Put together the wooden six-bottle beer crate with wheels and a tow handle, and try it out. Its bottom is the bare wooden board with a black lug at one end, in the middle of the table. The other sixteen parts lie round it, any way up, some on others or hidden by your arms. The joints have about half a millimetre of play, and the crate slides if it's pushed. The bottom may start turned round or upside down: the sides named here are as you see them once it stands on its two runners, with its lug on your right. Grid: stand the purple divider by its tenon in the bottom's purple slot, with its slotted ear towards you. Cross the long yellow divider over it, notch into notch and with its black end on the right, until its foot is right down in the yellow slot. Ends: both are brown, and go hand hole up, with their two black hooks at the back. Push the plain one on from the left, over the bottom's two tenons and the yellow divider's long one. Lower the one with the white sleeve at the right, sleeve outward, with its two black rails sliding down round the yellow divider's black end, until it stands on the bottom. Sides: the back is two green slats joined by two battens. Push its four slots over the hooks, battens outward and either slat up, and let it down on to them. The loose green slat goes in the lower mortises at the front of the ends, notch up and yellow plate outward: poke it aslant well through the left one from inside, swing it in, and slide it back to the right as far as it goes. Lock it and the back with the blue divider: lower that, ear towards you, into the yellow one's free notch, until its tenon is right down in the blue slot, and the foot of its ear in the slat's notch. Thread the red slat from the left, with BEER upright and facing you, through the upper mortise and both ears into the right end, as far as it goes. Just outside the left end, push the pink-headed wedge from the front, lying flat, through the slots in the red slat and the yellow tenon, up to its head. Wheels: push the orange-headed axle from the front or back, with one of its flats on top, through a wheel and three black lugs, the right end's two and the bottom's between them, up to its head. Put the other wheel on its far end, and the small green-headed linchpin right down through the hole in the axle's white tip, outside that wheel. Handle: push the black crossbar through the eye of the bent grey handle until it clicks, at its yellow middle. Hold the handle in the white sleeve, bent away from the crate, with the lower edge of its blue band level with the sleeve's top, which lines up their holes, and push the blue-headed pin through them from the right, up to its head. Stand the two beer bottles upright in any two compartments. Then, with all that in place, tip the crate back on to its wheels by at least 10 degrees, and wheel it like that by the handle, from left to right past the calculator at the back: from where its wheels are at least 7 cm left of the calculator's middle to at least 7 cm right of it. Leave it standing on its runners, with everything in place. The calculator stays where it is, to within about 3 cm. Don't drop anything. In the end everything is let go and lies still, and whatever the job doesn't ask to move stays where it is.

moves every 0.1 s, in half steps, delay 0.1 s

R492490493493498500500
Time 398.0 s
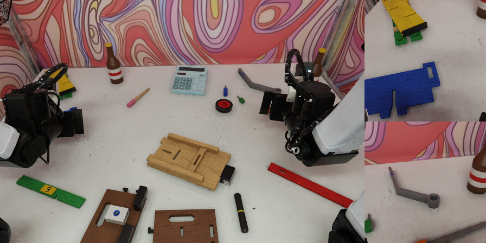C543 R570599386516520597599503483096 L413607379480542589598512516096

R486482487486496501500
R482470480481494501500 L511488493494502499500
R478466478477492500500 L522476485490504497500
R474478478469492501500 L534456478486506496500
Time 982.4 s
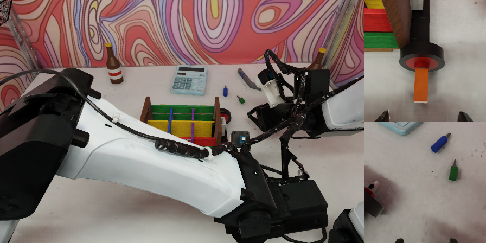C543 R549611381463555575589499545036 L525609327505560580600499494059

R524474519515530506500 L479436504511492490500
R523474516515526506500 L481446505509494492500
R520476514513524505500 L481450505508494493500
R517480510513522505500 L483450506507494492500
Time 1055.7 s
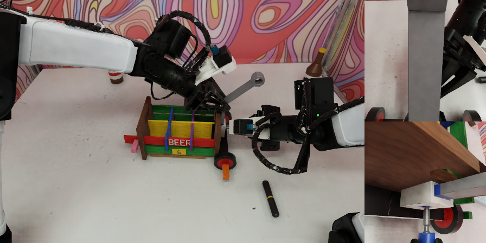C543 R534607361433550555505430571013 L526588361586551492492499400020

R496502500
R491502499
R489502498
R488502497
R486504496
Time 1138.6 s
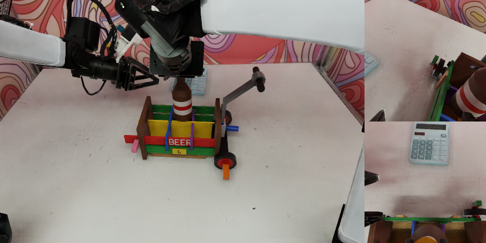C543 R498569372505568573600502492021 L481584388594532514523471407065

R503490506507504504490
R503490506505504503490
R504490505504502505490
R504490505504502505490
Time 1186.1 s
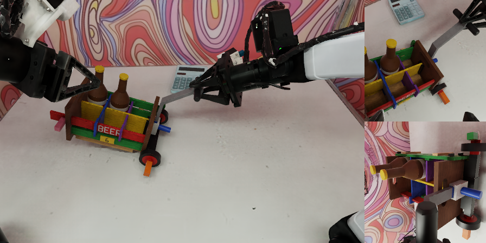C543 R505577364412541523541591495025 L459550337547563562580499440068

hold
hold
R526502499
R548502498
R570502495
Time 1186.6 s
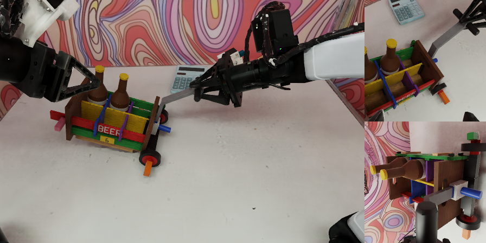C543 R506578364412541523541591495025 L459550337547563562580499440068

R583500493
R588498489
R588498484
R584498482
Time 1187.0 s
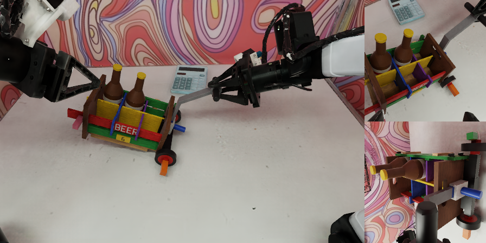C543 R517578364411539523539592495025 L459550337547563562580499440068

R583496481
R583496481500500493490
R581496480500498493490
R581498480
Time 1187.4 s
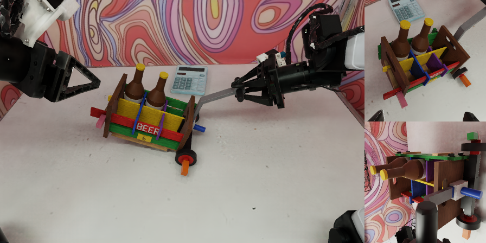C543 R530578363412540525540592494025 L459550337547563562580499440068

R578500481
R553500480
R547500479
R543498479
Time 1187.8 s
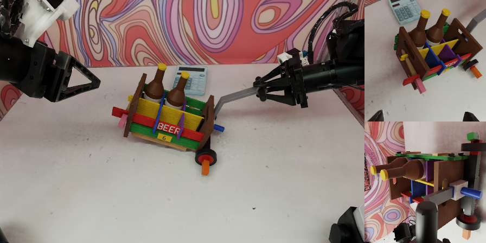C543 R541578363412540525540591494025 L459550337547563562580499440068

R542500480
R533500480
R528498479
R523498481
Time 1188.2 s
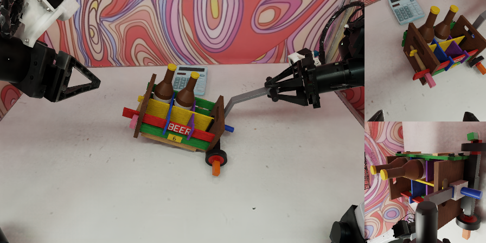C543 R547578362412540525540591494025 L459550337547563562580499440068

R522498483
R519498483
R519498483
R519498483499496497490
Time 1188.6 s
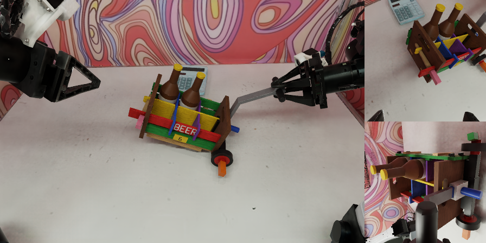C543 R551578362412540525540591494025 L459550337547563562580499440068

R516498484
R509498484
R504498486
R504498486
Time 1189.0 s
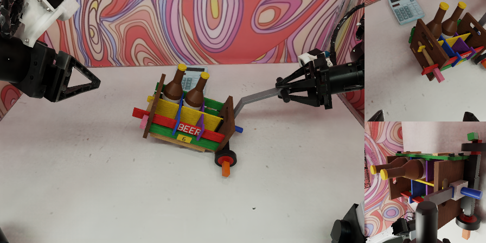C543 R553578362412540525540591494025 L459550337547563562580499440068

R503498488
R503498488
R501498487
R498500487
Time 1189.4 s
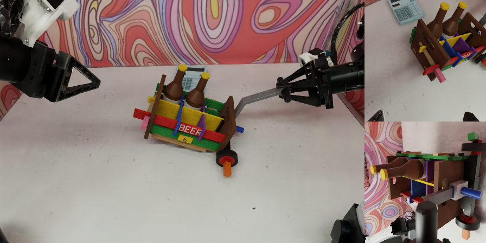C543 R553578361412541525541591496025 L459550337547563562580499440068

R497500489
R496500491
R496500491
R496502491
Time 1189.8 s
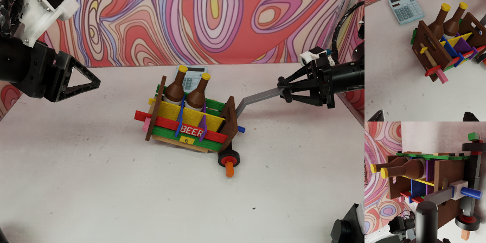C543 R553577361412541525542591497025 L459550337547563562580499440068

R495502493
R495502493
R497502494
R499502495
R499502495
R499502495
R499502495
R498502496
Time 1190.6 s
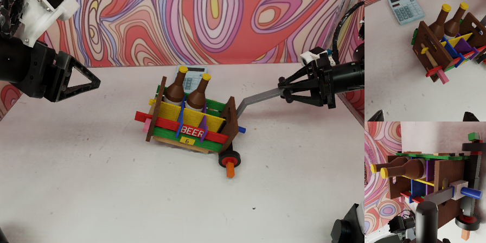C543 R554577361412541525542591497025 L459550337547563562580499440068

R498502496
R498502496
R498502496
R498502496
R498502496
R489496496496500495490
R479490497495500488490
R470484499496500484490
R467482501495500481490
R469484505496502479490
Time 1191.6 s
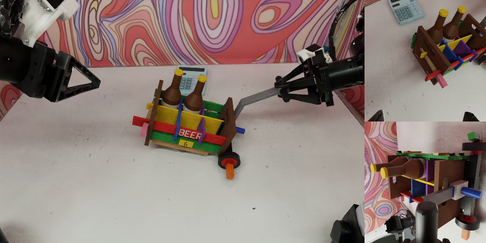C543 R551576360415546523547588497025 L459550337547563562580499440068

R472486509496504479490
R472486512496504479490
R472486512496504479490
R482490511497506485490
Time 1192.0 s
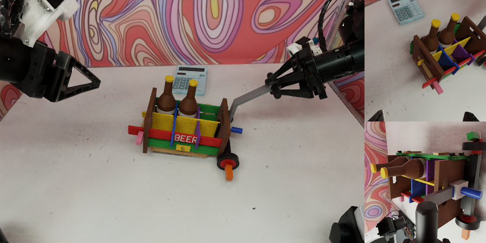C543 R545574360420555522556583497025 L459550337547563562580499440068

R485490510496506486490
R488492509496506486490
R485490510496506486490
R489492510497506489490
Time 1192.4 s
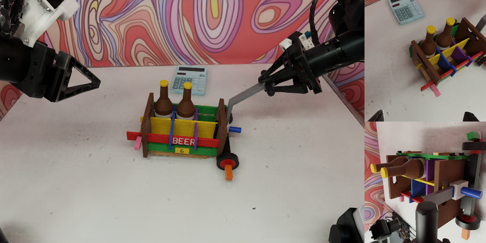C543 R542573360424561522562578496025 L459550337547563562580499440068

R492492509498506492490
R491492511498506492490
R489490510497506489490
R491490511498506492490
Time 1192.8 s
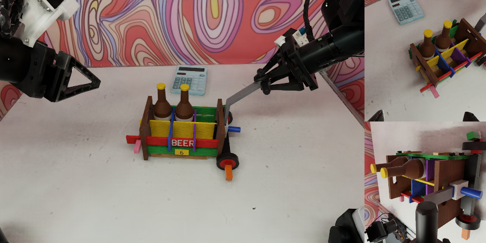C543 R540572360427565521566575496025 L459550337547563562580499440068

R495492509500506493490
R499494509499506495490
R499496509499504497490
R500496507
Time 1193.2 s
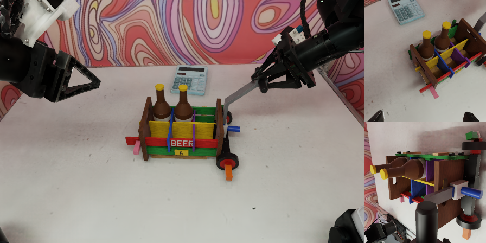C543 R539571360429567521567574495025 L459550337547563562580499440068

R502496508
R502496508
R502496508
R503496506
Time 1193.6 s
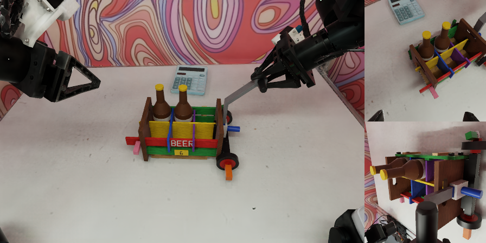C543 R539571361429567521568573494025 L459550337547563562580499440068

R503498506
R503498506
R503498506
R502496504
R501498503
R501498503
R501498503
R501498503
R501498503
R501498503
R501498503
hold
R501498503
hold
R501498503503500499540
R501498503503500499540
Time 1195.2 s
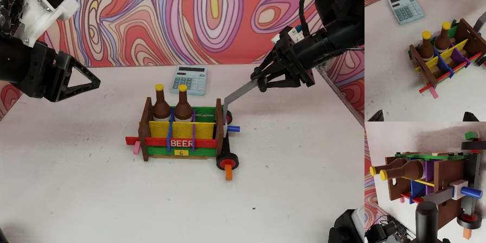C543 R539571361430568521568573493029 L459550337547563562580499440068

R500496504504500500540
R491486508509496505513
R489484507509496508507
R489486507509496508500
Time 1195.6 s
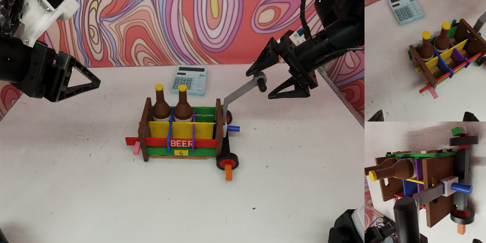C543 R540573360433572520571569488074 L459550337547563562580499440068

R491486508509496508500
R491488504508496507500
R493490500504496505500
R494494499
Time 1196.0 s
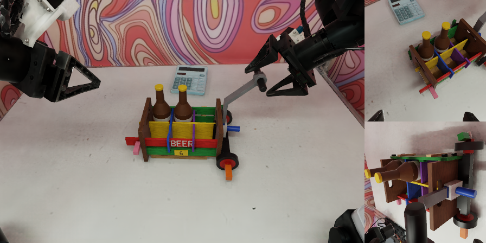C543 R540572361431570522569571491074 L459550337547563562580499440068

R497496498
hold
hold
R509490496
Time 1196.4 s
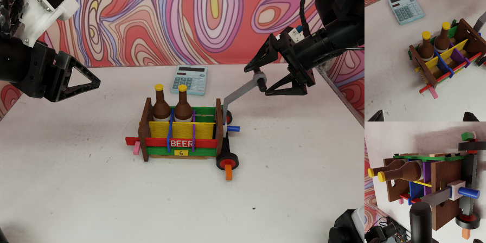C543 R539572361430569521569572492074 L459550337547563562580499440068

R518480492499498502500
R528468488
R538460487
R534468485
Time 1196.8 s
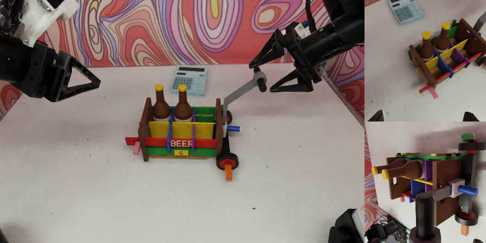C543 R542568360430568522568573494074 L459550337547563562580499440068

R529476482495498501500
R516490484492498502500
R507498488492498502500
R501502494493498500500
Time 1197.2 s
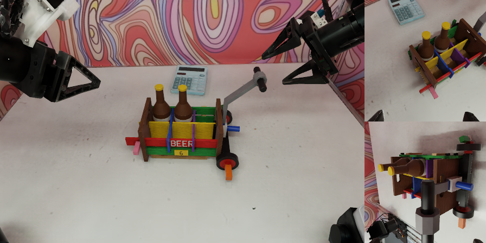C543 R546563359430567523568573495074 L459550337547563562580499440068

R502504497493500500500
hold
hold
hold
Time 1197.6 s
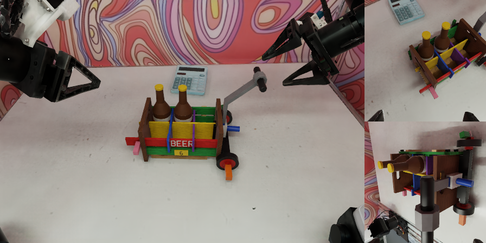C543 R546564358429568521568573494074 L459550337547563562580499440068

hold
hold
hold
hold
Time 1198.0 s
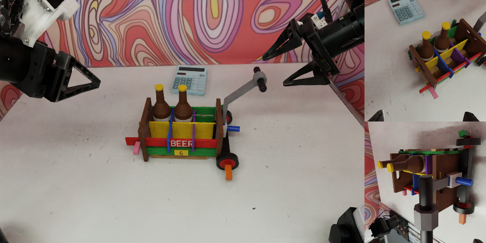C543 R546564358429568521568573493074 L459550337547563562580499440068

hold
hold
hold
hold
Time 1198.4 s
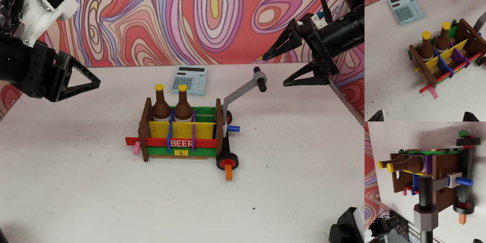C543 R546564358429568521568573493074 L459550337547563562580499440068

hold
hold
hold
hold
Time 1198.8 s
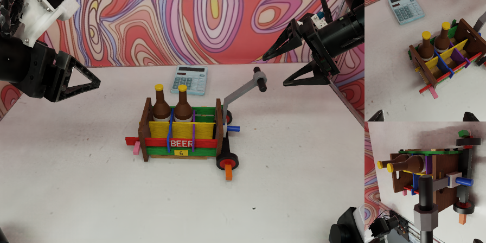C543 R546564358429568521568573493074 L459550337547563562580499440068

hold
hold
hold
hold
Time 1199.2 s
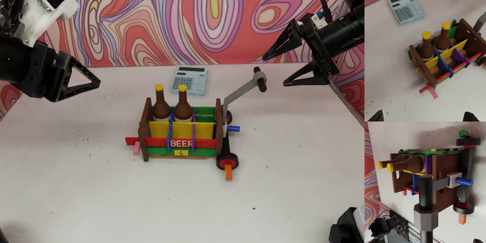C543 R546564358429568521568573493074 L459550337547563562580499440068

done
